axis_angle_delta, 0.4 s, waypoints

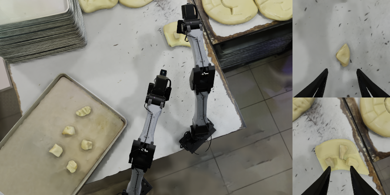R 436 -563 125, 27 -32 -91, -75 -66 1, 48. L 299 -245 72, 26 -40 -88, -84 -54 0, 68. Camera 96 46 1459, 15 -15 -98, -68 -73 0

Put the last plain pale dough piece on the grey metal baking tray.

right position: -0.4 0.4 1.9; rotation: -0.38 -0.76 -0.52 1.6; gripper: 4.9
left position: 0.0 0.1 0.1; rotation: -0.02 0.34 -0.94 0.3; gripper: 6.9
